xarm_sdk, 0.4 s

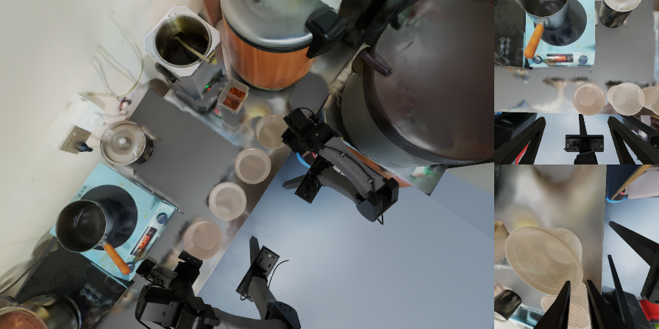R 181 -277 107, 25 -2 -97, -96 13 -25, 25. L 270 275 303, 45 -1 -89, 0 -100 1, 92. Camera 205 -9 1055, 7 -11 -99, -85 -53 0
right.set_servo_cartesian([181.0, -276.6, 107.0, -165.4, 0.6, -97.8])
right.set_gripper_position(229)
left.set_servo_cartesian([269.6, 274.9, 302.8, 179.4, -27.0, 0.1])
left.set_gripper_position(847)

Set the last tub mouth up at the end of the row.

right.set_servo_cartesian([192.0, -277.3, 200.4, -163.4, -5.4, -83.6])
right.set_gripper_position(453)
left.set_servo_cartesian([269.7, 275.0, 303.0, 179.4, -27.1, 0.1])
left.set_gripper_position(850)
